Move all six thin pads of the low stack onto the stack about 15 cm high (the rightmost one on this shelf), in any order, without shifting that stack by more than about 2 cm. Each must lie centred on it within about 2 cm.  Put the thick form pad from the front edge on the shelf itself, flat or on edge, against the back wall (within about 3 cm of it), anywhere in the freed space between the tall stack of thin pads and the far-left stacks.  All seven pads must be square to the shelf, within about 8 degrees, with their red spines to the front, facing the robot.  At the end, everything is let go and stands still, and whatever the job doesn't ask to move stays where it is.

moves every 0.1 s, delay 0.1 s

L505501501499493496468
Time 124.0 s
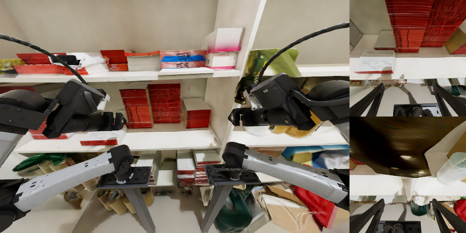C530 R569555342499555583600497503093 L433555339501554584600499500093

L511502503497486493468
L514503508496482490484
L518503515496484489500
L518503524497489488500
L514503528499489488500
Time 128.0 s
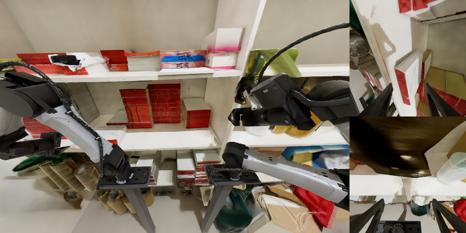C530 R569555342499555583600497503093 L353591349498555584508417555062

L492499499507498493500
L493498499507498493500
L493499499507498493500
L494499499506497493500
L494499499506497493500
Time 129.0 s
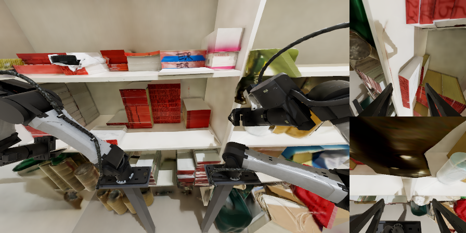C530 R569555342499555583600497503093 L347593348498551586503414551062

L502496500504499496500
L502497500504499496500
L502498501503499497500
hold
hold
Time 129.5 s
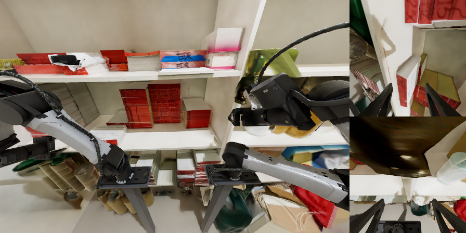C530 R569555342499555583600497503093 L348592348499548588499412548062

hold
hold
hold
L501503514497504501500
L503505528494508501500
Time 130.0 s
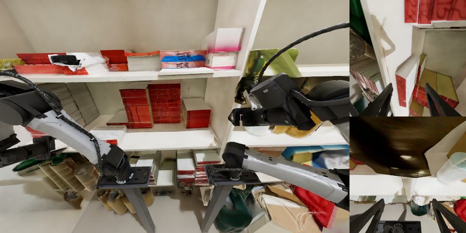C530 R569555342499555583600497503093 L348592348499547588498412547062

L504508539492511501500
L505510546490513502500
L504512543489512502500
L503513539489510502500
L512512523490506500500
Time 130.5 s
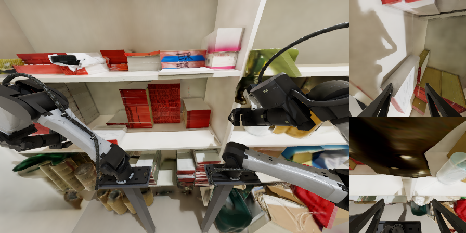C530 R569555342499555583600497503093 L350594367513553584507415552062

L522511507492503498500
L527512493492500494500
L528509488491499492500
L536507485491501491500
L542506481492502491500
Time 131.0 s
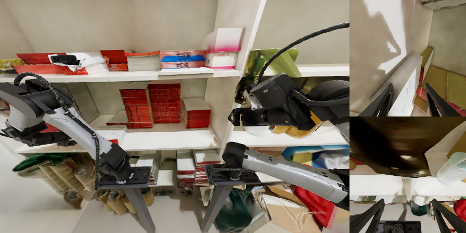C530 R569555342499555583600497503093 L354596368515555582507417555062

L548505478492504492500
L551505478493505492500
L551503478493506493500
L552503478494507493500
L552501478494507493500
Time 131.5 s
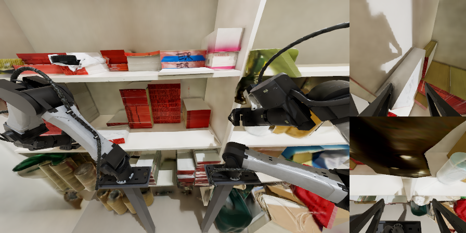C530 R569555342499555583600497503093 L365597361517557581507418556062

L553500478495507493500
L554500479495507493500
L556499479495508492500
L546499486495507492500
L537498493496506492500
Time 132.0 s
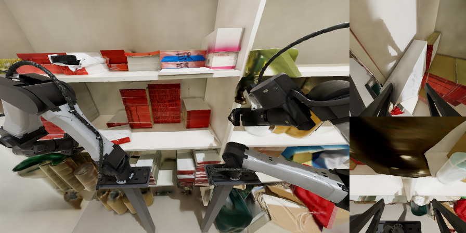C530 R569555342499555583600497503093 L373597355518558579512419557062

L524496491501499493500
L516495485506492493500
L510494481510487493500
L502493481512484496500
L494494484513484500500
